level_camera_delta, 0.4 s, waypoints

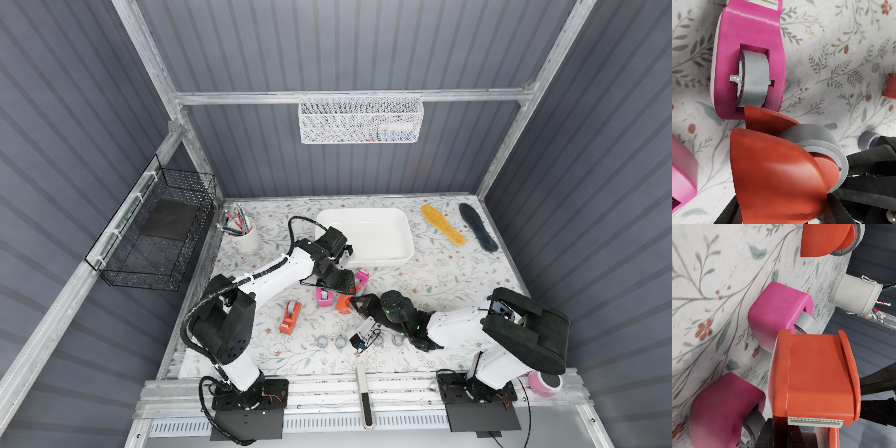R 46 806 351, -70 46 55, -50 -86 8, 9. L 20 775 373, 46 89 -1, 81 -42 -41, 46. Camera 886, -1 77 63, 100 1 0

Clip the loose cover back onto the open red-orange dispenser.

R500501499500500499491 L500501501500499500513
